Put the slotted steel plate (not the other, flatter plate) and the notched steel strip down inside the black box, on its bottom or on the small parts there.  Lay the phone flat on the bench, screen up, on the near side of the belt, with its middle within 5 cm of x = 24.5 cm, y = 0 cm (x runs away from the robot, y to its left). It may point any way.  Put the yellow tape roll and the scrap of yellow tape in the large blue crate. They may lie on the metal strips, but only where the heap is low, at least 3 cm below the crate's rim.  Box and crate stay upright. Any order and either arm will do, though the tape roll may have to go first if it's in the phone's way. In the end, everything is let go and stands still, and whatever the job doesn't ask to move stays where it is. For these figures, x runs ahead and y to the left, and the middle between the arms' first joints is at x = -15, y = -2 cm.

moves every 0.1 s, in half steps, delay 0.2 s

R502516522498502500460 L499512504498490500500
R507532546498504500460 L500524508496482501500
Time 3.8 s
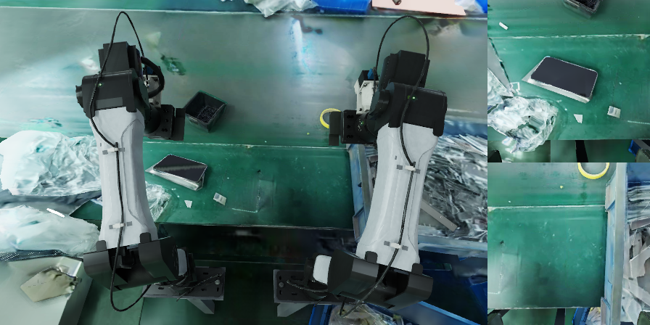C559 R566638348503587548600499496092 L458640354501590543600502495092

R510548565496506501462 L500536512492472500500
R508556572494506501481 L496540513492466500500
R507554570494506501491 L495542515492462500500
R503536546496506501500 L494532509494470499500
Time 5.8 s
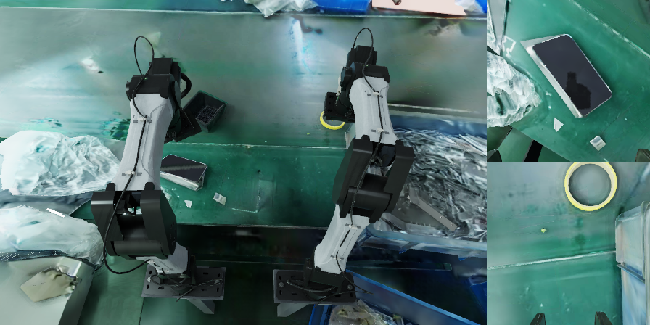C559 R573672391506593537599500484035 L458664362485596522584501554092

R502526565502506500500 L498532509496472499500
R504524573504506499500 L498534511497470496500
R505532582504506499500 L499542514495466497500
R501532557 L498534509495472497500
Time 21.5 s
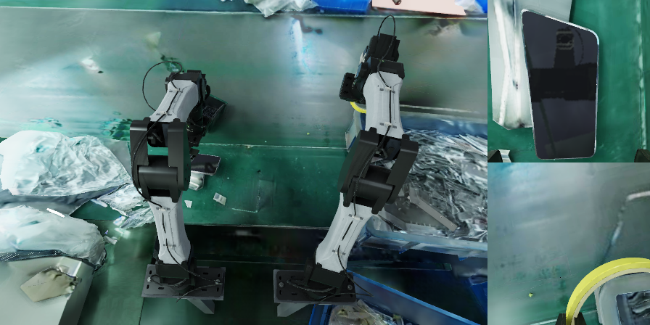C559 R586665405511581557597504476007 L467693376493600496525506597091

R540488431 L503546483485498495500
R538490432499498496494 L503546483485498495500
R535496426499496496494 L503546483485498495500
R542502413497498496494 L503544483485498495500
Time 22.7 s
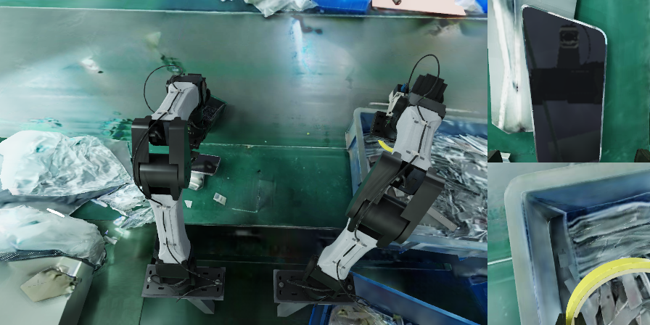C559 R603673374510587547597503475007 L467696375493600493525509596091

R527504426495496497494 L502524489491498496500
R523506428495494495494 L502524489493498495500
R522512425495494497494 L502520489493498497500
R530518411493496497494 L503514493
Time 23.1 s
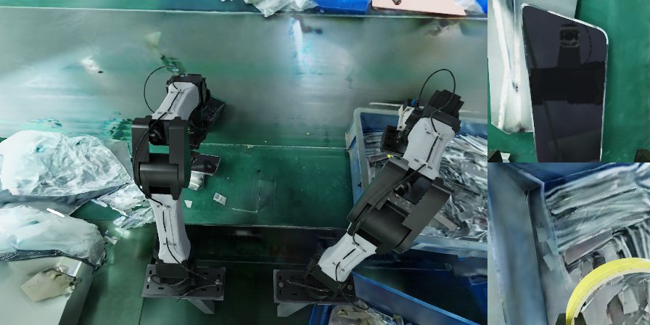C559 R608676365509589544597502474007 L467697374494599492525509596091

R523512428495496497494 L501510496
R518518433495494497494 L501510496
R518526432495494497494 L501510496
R524536422495496497494 L501510496
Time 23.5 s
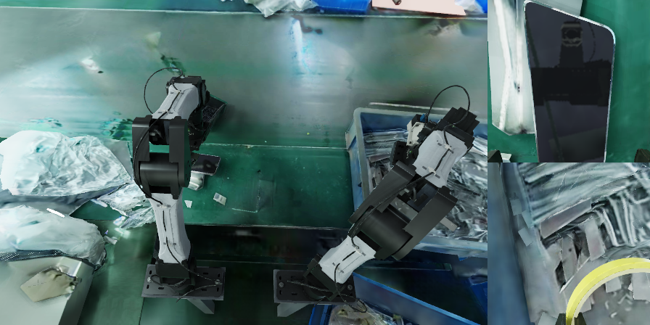C559 R614681354509592539597502475007 L467698374495599491524510596091

R519524439497496494494 L501510496
R515532452499494494494 L502510498
R513548459501494494494 L502506498
R511564453497496496494
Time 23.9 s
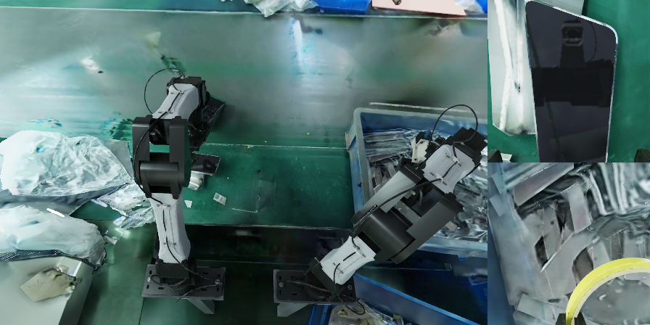C559 R617687346508593536597501475007 L467699373495599490524511596091

R504550458
R499550472
R498554480
R494558481
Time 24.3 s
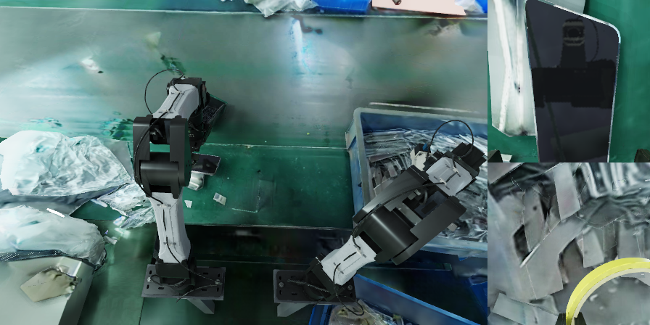C559 R619695342510593536597499476007 L467699373495599489524512596091

R492552479
R494542479
R496534480
R494530481
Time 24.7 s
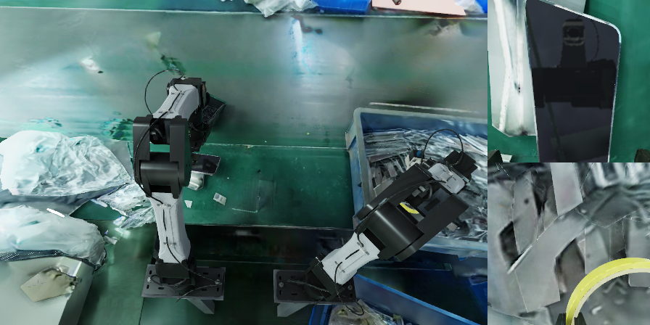C559 R619702342510593536597499477007 L467699373495599489524512596091

R494528481
R495528483
R495528483
R494526481
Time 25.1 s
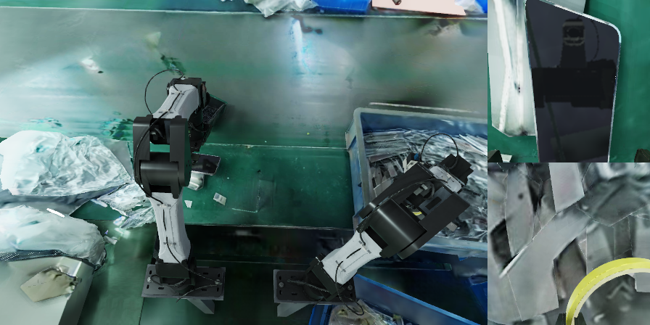C559 R619705342510593536597499477007 L467699373495599489524512596091

R494520481
R495514483
R495512483
R495510483
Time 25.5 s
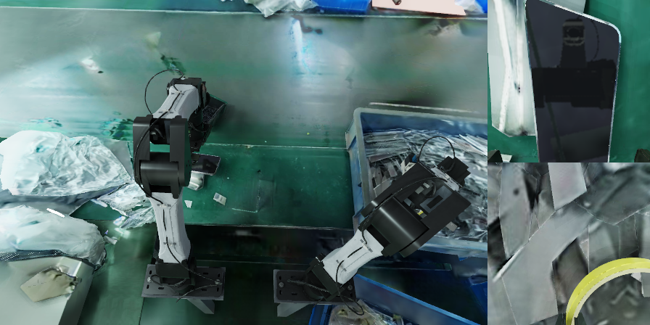C559 R619707341509593536597499477007 L467699373495599489524512596091

R495510483
R495510483
R495510483
R495510483
R497506486
R500500492
R502496498
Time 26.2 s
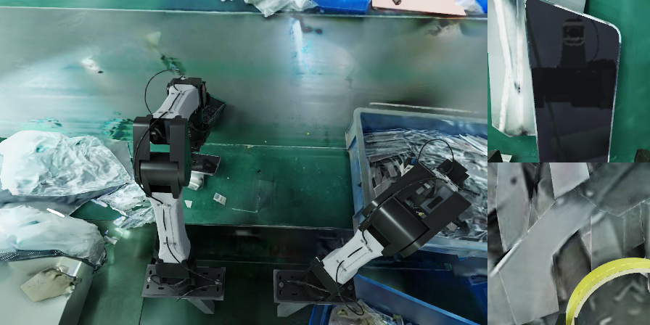C559 R619709340508593535597500476007 L467699373495599489524512596091

R500496500
R500496500
R500496500
R500496500
R500496500
R500496500
R500496500
R500496500
R500494500
R502494500
R502494500
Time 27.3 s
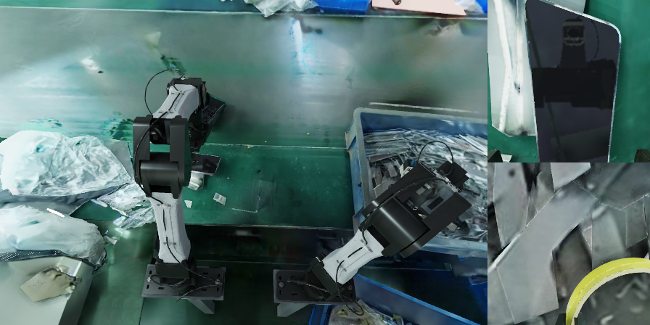C559 R618710339508593535597500477007 L467699373495599489524512596091

R502494500
R502494500
R502494500
R502494500 L500506500
R502494502 L498512500
R502494502 L498514498
R502494502 L498516498
R502494502 L497518496
R502494502 L497518496
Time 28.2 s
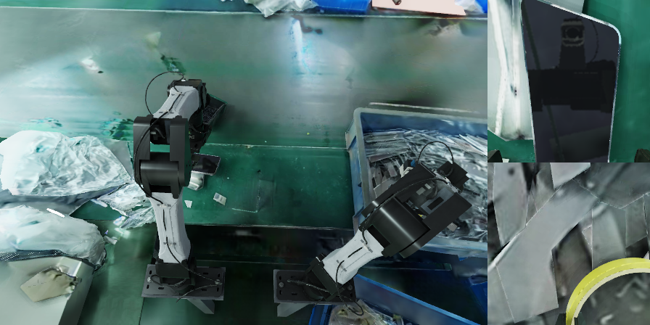C559 R618710339508593535597500477007 L467701373495599490524511596091

R502494502 L497518496
R502494502 L496518499
L495520497
L495522497
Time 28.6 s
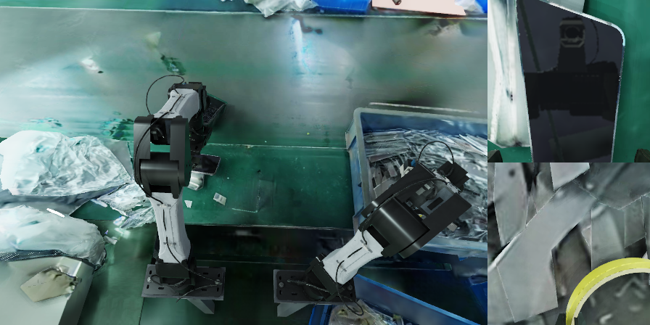C559 R619709339509593535597500477007 L467703373495599491524510597091

L495524497
L495524497
L495526495
L495528495
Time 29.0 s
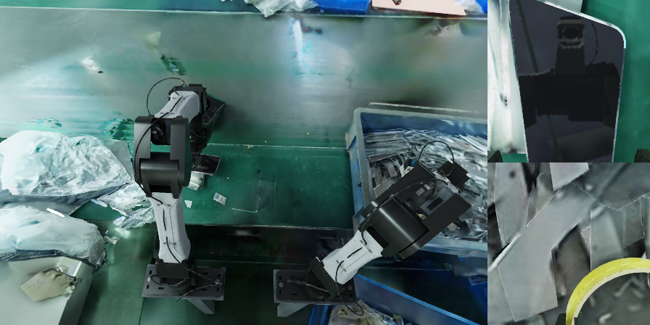C559 R619709339509593535597500477007 L467705374495600492524509597091

L495526497
L495526497
L495528495
L495528495
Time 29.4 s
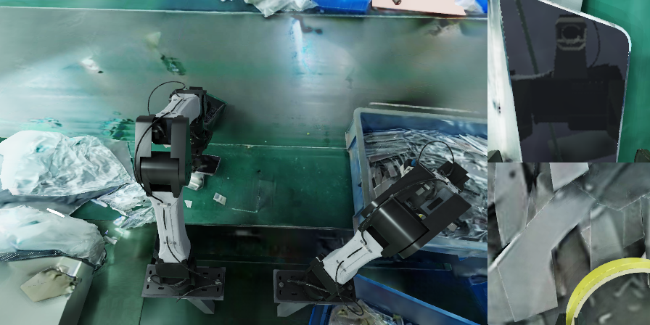C559 R619709339509593535597500477007 L467707373495600491524510597091

L495528495
L495528495
L495526495
L495526495
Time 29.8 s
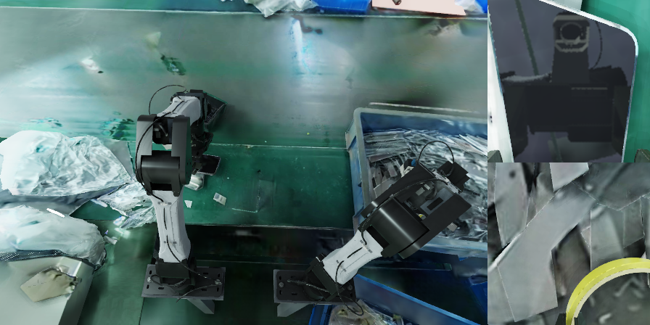C559 R619709339509593535597500477007 L467710373495600491524509597091

L495526497
L495530497
L500500500500500500500
hold
L500500500
L500498502
L500496502
L500494502
L500492502
L498492502
L499492504502500500460
L499492504502500500460
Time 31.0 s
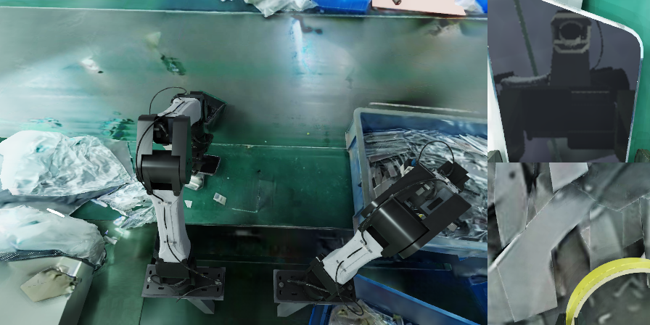C559 R619709339509593535597499477007 L467711373495600491524510597091

L499492506502500500460
L499492506502500500460
L499492506502500500460
L499492506
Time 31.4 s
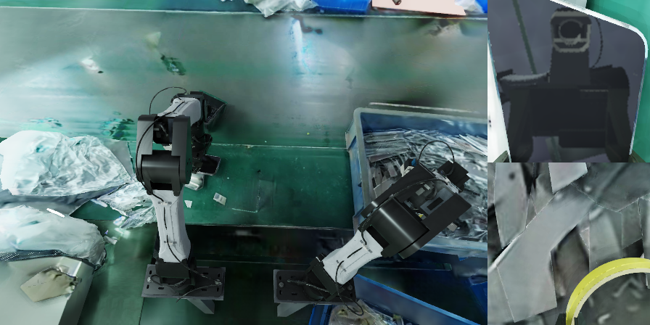C559 R619709339509593535597499477007 L467711373495599490524510596073

L499492506
L499492506
L500494508
L500494508
L500494508
L500494508
L499494506
L500494508
L500494508
L500494508
L500494508
L500494508
L499494506
L499496504
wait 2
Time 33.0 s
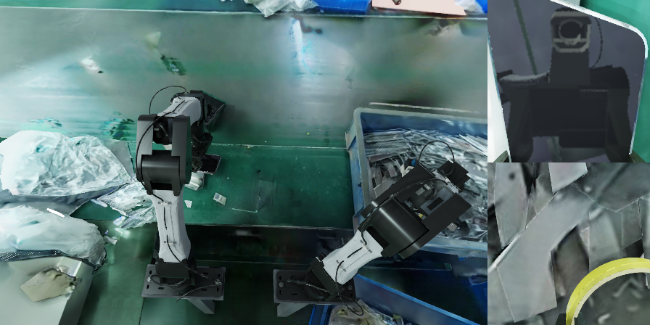C559 R619709339509593535597499477007 L467711374496600491524509597073

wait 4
L501474506
L502450512
L530442517504504501490
L554450518507506503490
L565460510507506503490
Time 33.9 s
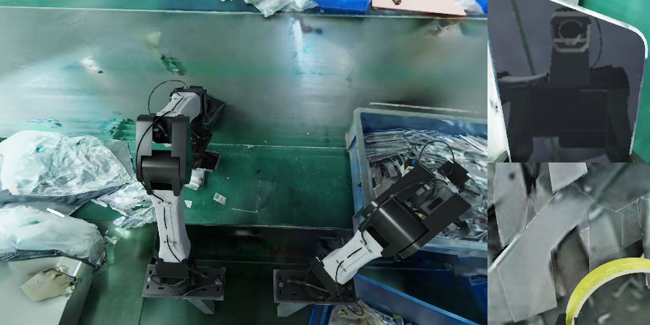C559 R619709339509593535597499477007 L467706375496599491524510597073

L581470507507508505490
L583478507507508505490
L580482505507506507490
L580488505507506507490
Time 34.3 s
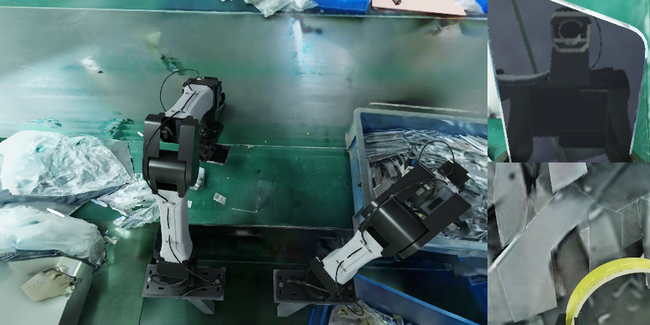C559 R619709339509593535597499477007 L480700377495600495529507595073

L580498503506506509490
L576506504504506509490
L578518502502506512490
L573526500502506512490
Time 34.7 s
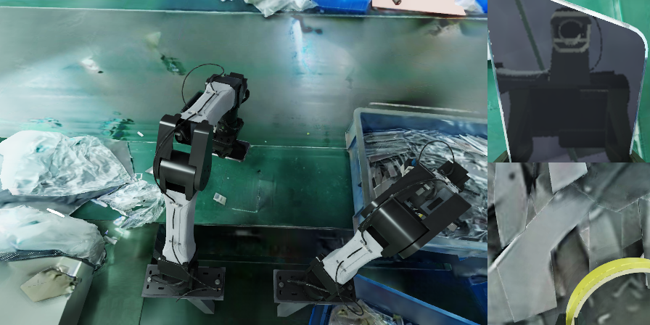C559 R619709339509593535597499477007 L494696379495600501535501594073

L567526501502506510490
L543522500502502510490
L525530501501500508490
L516536501501500508490
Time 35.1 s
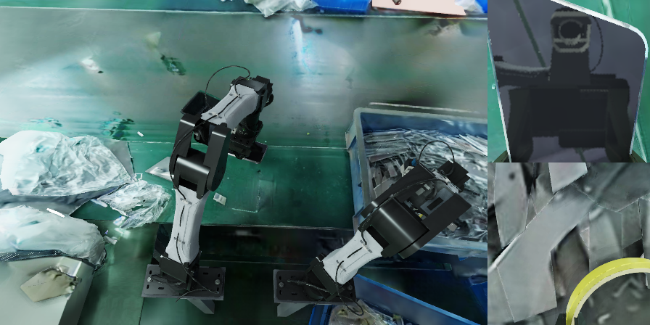C559 R619709339509593535597499477007 L506699379493600502539501592073

L514542501501500508490
L513544495500502508490
L510540490498502509490
L501542486496502511490
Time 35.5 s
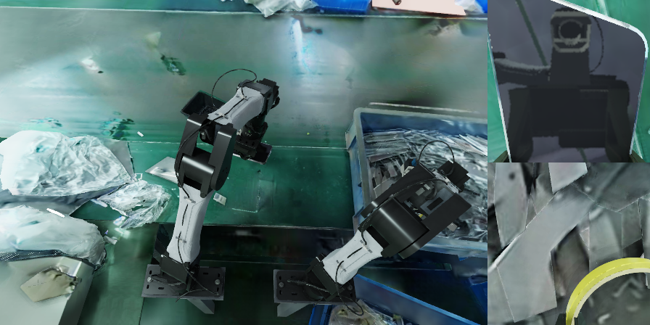C559 R619709339509593535597499477007 L509701381493600504538499592073

L497544484496502511490
L495544485496502509490
L495544485494502509490
L495542485494502509490
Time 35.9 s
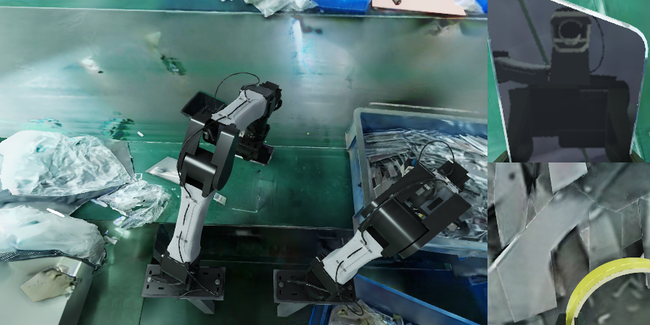C559 R619709339509593535597499477007 L510704381493600505539498592073

L495538485496502509490
L495532485496502509490
L495526485496502509490
L495524485496502509490
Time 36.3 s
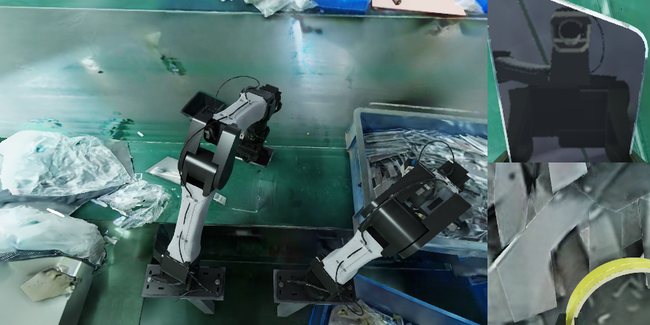C559 R619709339509593535597499477007 L510706381493600504539499592073

L495524485496502509490
L495524485496502509490
L495524485496502509490
L495524485496502509490
L498520488497502507490
L499514492
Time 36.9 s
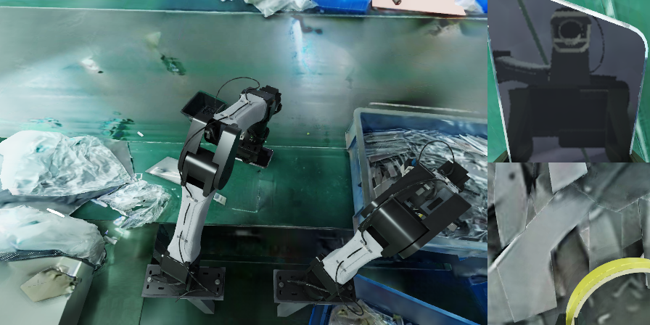C559 R619709339509593535597499477007 L509707380492600504539500592073

L498506498
hold
hold
hold
